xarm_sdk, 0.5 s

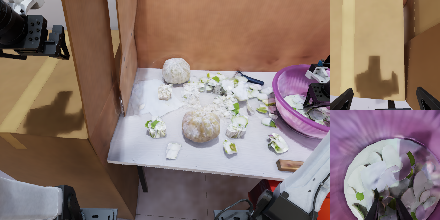R 372 -507 61, 24 2 -97, 0 -100 -2, 27. L 279 272 323, 48 0 -88, 0 -100 -1, 95. Camera -83 -1 568, 64 1 -76, 1 -100 0
right.set_servo_cartesian([372.4, -507.2, 61.0, -178.8, -13.8, -0.1])
right.set_gripper_position(240)
left.set_servo_cartesian([279.3, 271.8, 323.2, -179.5, -28.7, -0.5])
left.set_gripper_position(850)

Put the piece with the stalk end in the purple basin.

right.set_servo_cartesian([381.9, -519.3, 55.1, -179.4, -15.7, -0.1])
right.set_gripper_position(396)
